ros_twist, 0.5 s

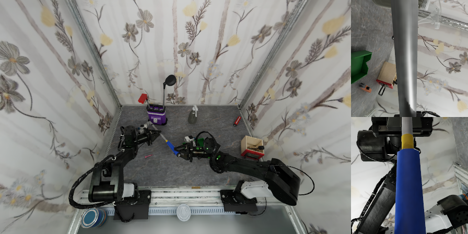R 186 58 239, 11 99 -8, -28 -4 -96, 24. L 330 165 194, 48 -86 -17, 28 -3 96, 11. Camera -112 73 897, 63 -2 -78, -1 -100 1

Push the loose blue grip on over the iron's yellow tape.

right_twist: {linear: {x: 0.024, y: 0.016, z: -0.008}, angular: {x: 0.00, y: 0.00, z: 0.00}}
right_gripper: {position: 0.000}
left_twist: {linear: {x: -0.001, y: 0.000, z: 0.000}, angular: {x: 0.00, y: 0.00, z: 0.00}}
left_gripper: {position: 0.000}
